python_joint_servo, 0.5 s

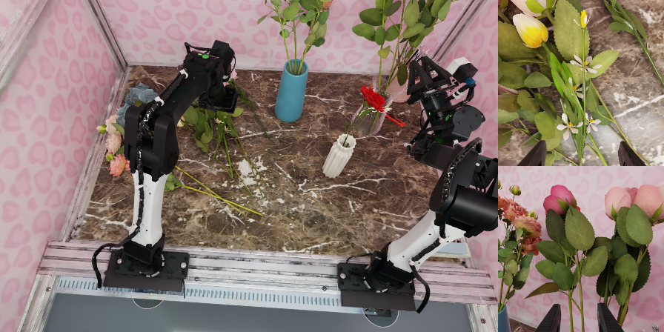R joints -20 104 54 78 -42 20, 469 -361 324, 85 39 36, 42 -91 -2, 32. L joints -18 127 116 -65 -1 -8, 464 152 112, 24 -6 -97, -17 -98 2, 61. Camera -122 28 871, 46 3 -89, 6 -100 0
right.servo_j([-0.355, 1.813, 0.948, 1.357, -0.726, 0.349])
right.gripper.move(0.032)
left.servo_j([-0.318, 2.212, 2.022, -1.130, -0.014, -0.146])
left.gripper.move(0.061)

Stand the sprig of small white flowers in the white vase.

left.servo_j([-0.324, 2.263, 2.024, -1.078, -0.041, -0.155])
